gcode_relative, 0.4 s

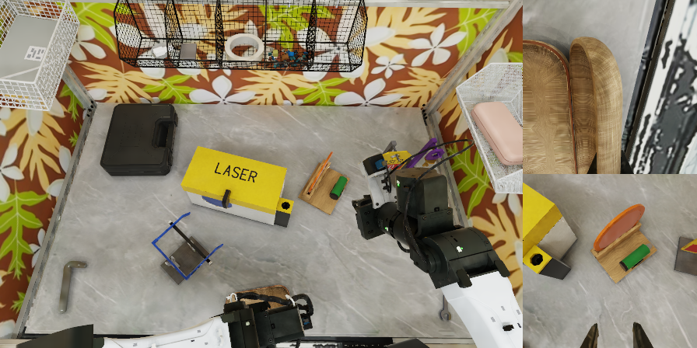R 308 -218 232, 60 22 -77, 34 -94 0, 28. L 72 -13 48, 4 -17 -99, -98 -18 -1, 11. Camera 66 -2 834, 46 -1 -89, 1 -100 1

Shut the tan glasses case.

T1 G91 G1 X0.0 Y0.0 Z0.0 A0.0 B0.0 C0.0 S28.1
T2 G91 G1 X9.3 Y0.9 Z5.1 A-2.3 B11.6 C1.2 S6.1
